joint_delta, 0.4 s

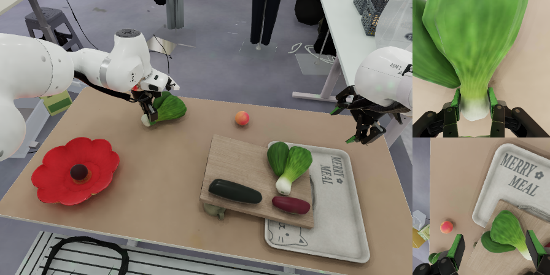R joints -13 -6 14 -124 18 130 54, 567 -361 193, 21 22 -95, -86 -43 -29, 81. L joints -10 32 -3 -94 2 128 36, 675 248 29, 3 -1 -100, -76 -65 -2, 35. Camera -1 -71 744, 65 10 -75, 16 -99 0

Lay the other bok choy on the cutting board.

R499499500503491497509501 L450422500485519435402465
